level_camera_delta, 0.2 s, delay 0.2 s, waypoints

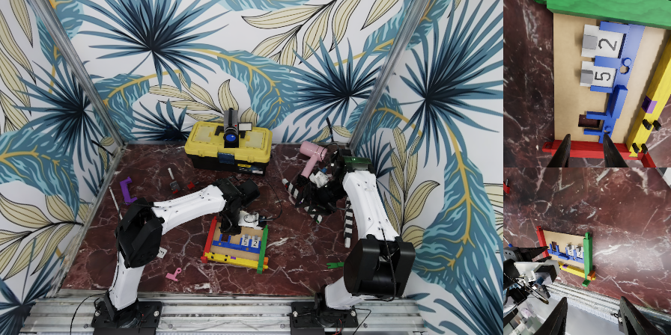R 181 694 382, -49 87 4, 86 49 -16, 47. L -52 822 365, 2 100 0, -5 0 -100, 30. Camera 898, 1 79 62, 100 -2 0

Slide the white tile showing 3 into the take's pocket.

R500501500501500499501 L429500508499471501499
